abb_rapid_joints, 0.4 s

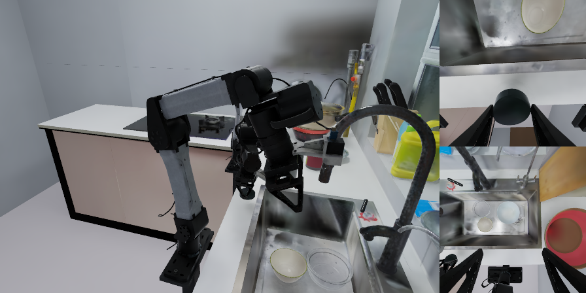R joints -12 77 97 -84 -6 -12, 276 -353 301, 44 1 -90, 2 -100 0, 95. L joints -72 110 80 -61 0 -69, 111 -22 60, -1 2 -100, -4 -100 -2, 59. Camera 258 -831 604, -27 87 -40, 95 30 0
T_ROB_R: MoveAbsJ [-12.3,77.2,96.6,-83.8,-5.9,-12.3], vmax, fine, tool0;
T_ROB_R: g_MoveTo 94.6;
T_ROB_L: MoveAbsJ [-71.6,110.0,80.5,-61.3,0.4,-69.3], vmax, fine, tool0;
T_ROB_L: g_MoveTo 59.2;

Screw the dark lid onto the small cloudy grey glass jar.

T_ROB_L: MoveAbsJ [-73.3,115.4,83.0,-57.9,0.4,-68.0], vmax, fine, tool0;
T_ROB_L: g_MoveTo 18.1;
